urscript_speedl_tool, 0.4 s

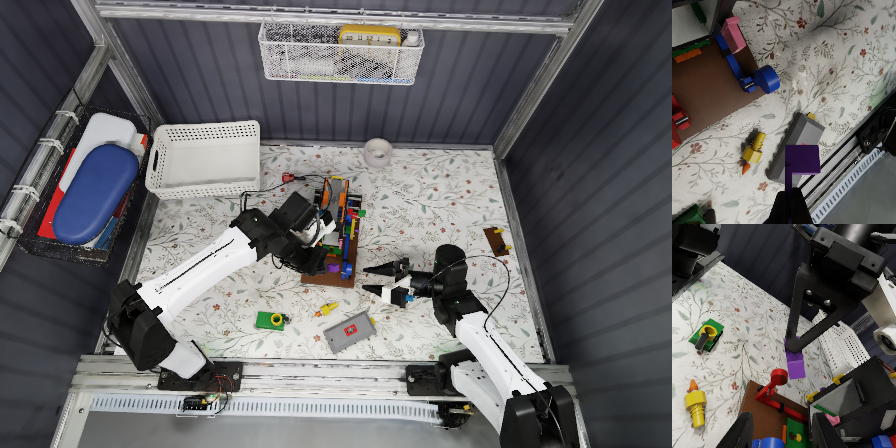R 88 788 292, -98 15 16, 3 -60 80, 37. L -18 795 319, 53 85 -3, 74 -47 -48, 3. Camera 981, 1 88 48, 100 -2 0

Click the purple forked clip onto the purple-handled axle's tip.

speedl(in_tool([0.001, -0.012, 0.038, 0.06, 0.02, -0.01]), a=5) # right
rq_move(153) # right
speedl(in_tool([-0.009, -0.007, -0.004, -0.02, -0.07, -0.05]), a=5) # left
rq_move(255) # left
